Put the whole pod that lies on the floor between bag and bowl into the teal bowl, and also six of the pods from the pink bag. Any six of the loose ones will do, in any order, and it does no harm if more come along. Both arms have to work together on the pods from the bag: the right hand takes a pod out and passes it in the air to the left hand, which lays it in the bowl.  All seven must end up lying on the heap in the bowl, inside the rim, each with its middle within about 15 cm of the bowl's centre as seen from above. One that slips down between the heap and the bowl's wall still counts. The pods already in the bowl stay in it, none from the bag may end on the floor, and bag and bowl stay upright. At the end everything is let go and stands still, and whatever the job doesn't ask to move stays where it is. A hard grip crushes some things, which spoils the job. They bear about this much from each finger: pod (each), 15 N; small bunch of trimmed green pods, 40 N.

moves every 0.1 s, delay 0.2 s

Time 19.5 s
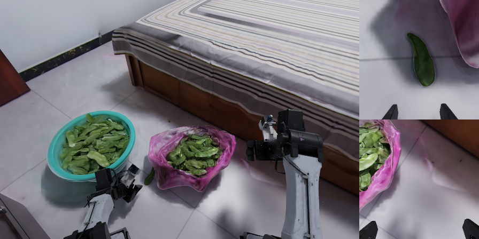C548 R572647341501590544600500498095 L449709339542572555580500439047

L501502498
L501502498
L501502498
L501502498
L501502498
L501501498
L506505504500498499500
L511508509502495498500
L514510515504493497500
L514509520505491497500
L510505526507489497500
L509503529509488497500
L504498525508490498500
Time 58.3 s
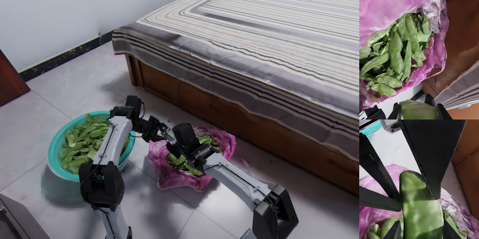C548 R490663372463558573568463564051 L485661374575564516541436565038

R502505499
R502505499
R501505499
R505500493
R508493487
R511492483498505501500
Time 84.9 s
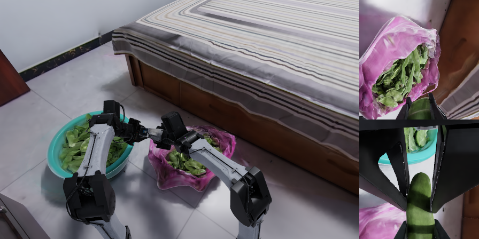C548 R469664376440559553521447582028 L464661375565567536529435570025

R500501500500500500510
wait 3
R505496495
R511491491
R517489487499501500500
R522492485497502499500
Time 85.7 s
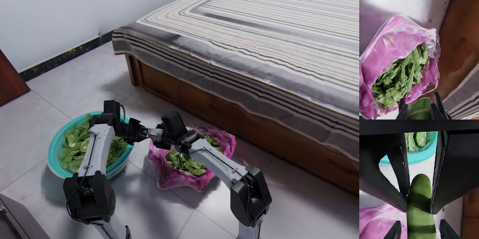C548 R469663376439559554521447582044 L465661375565567535529435570025

R527504487492506499500 L487501502498493502500
R531515490487509498500 L475501504496486503500
R535524492483512498500 L466501506494480505500
R537527494480514499500 L460502507492476506500
R537529494479515499500 L458503508492474506500
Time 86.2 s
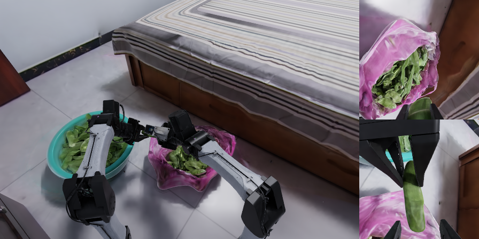C548 R478656371441559555528451582044 L461661376561569539525437573025

R536529494478516500500 L458502509492473507500
R534529492478516500500 L457499509493473507500
R534529491478516500500 L456496509494473507500
R533528491478516501500 L455496508494473507500
R534527491478516501500 L455497507493472507500
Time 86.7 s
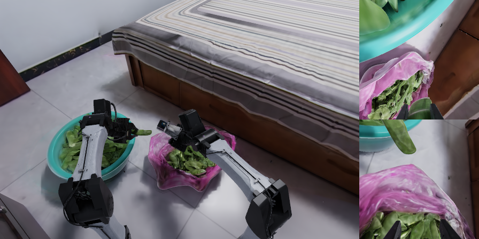C548 R491662371451570552546470583044 L447661379542577548505445584025

R533527490478516501500 L456499505492472507500
R532527489477515501500 L456503504491472507500
R531526488477515502500 L456509504489472506500
R530524489477515502500 L455514504488472505500
R529523490478515503500 L454518505487471505500
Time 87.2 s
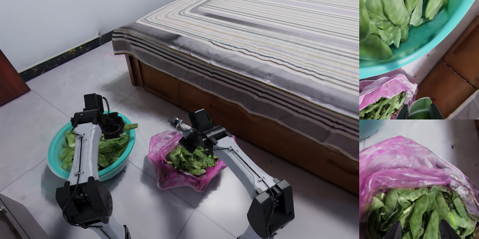C548 R504668370460579546564488576044 L433656381519581555483447583025

R528523491478514503500 L454519503487471505500
R526523492479513503500 L457518502487473505500
R522523492480512502500 L461518501487476504500
R517523492482509502500 L466519499488479503500
R510521493485506501500 L475518497490485502500
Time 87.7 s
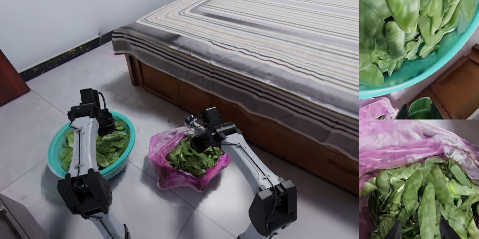C548 R516671368465586537578505562044 L420658385498586550461453579025

R508519494487504501500 L479518496490487502500
R507517495488504501500 L481516497491489502500
R508517495488504501500 L481516499491489502500
R508517496488504501500 L481518497491490502500
R508517496489504501500 L481518497491490502500
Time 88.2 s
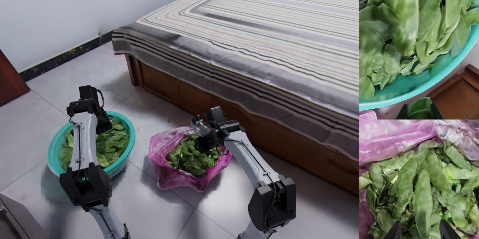C548 R520674367467589532582511556044 L414659386490588546452455575025

R507517495489503501500 L482517497491490502500
R507516495489503501500 L482516497492491502500
R504515496491502501500 L486516496492493501500
R501514496492501501500 L489516495492495501500
R499513496493500501500 L490515496493496500500
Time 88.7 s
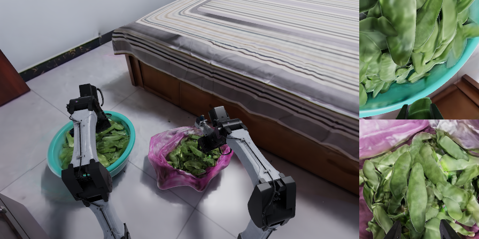C548 R523675367467590529585515550044 L411660386485590542446457572025

R499513496493499501500 L491515497494497500500
R499513496493499501500 L492515497494497500500
R500513496494499501500 L492516497494497500500
R500512497495499500500 L493514497495498501500
R500507498497499500500 L496508498496499501500
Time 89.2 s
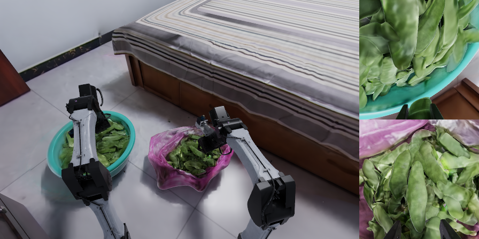C548 R524677366467591525586518549044 L409661386483591538444459572025

R500504498 L498503498
R500502498 L500502499
L500500500
hold
hold
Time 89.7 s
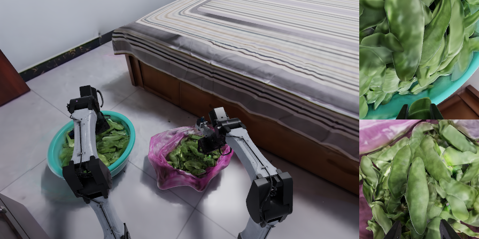C548 R523678366466591523585519548044 L408664385482592535443461573025

hold
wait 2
R496509502 L498507500
R491517505499501501500 L496513500
R488523506 L493519500501500499500
R487524508 L492517500
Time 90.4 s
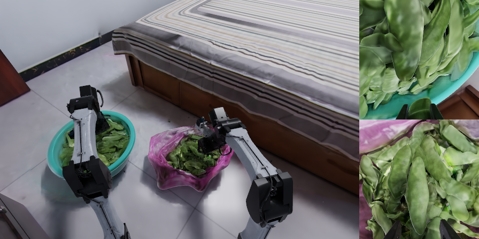C548 R523679366466591523585519549044 L408664385482592535443462573025

R488518507 L494507502504501501500
R488514507 L495499502506502501500
R489512507 L495494501506502501500
R490512506 L494494499506502501500
R492511505 L496492498505502500500
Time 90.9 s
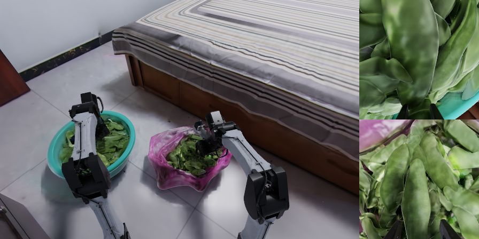C548 R521686367466592521585520548044 L404674385482593531442465573025

R492510504 L499492498504502500500
R493510504 L501491499504502500500
R492512504 L502491499504502500500
R492513504 L502491499504502500500
R493511503 L503491498504502500500
